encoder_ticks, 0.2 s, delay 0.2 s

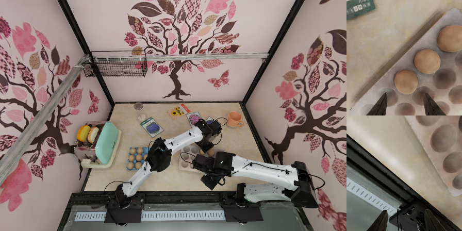R joints 68 70 53 -73 0 24, 67 -138 124, 0 0 -100, 70 -71 0, 49. L joints -58 141 135 -71 1 -3, 274 -144 85, 11 -17 -98, -82 -57 1, 50. Camera -131 43 888, 64 0 -77, -1 -100 -1
2820,2840,2650,1218,2051,2322,49,1388,3657,3585,1242,2054,2012,50

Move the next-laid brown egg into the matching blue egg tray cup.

2820,2840,2650,1218,2051,2322,49,1386,3687,3605,1241,2052,2011,49
